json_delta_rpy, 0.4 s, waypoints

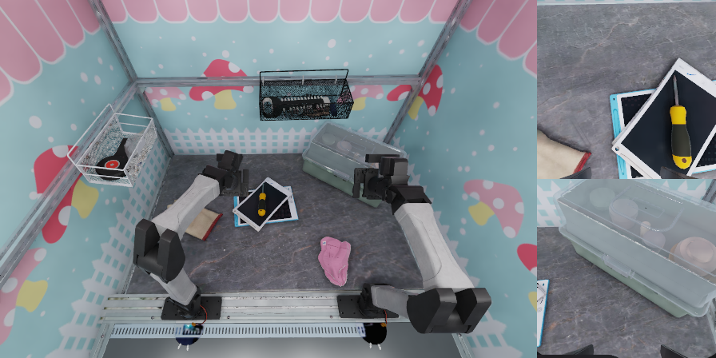R 332 -310 229, 74 -3 -67, -3 -100 1, 74. L 373 172 156, 56 -2 -83, -2 -100 0, 74. Camera -121 38 886, 62 0 -79, -1 -100 0

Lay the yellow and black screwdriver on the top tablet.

{"right": {"position": {"x": 0.8, "y": 0.1, "z": 1.0}, "rotation": {"roll": 0.4, "pitch": 0.2, "yaw": 0.1}}, "left": {"position": {"x": -21.8, "y": 43.9, "z": 0.6}, "rotation": {"roll": 0.5, "pitch": 3.1, "yaw": -0.9}}}
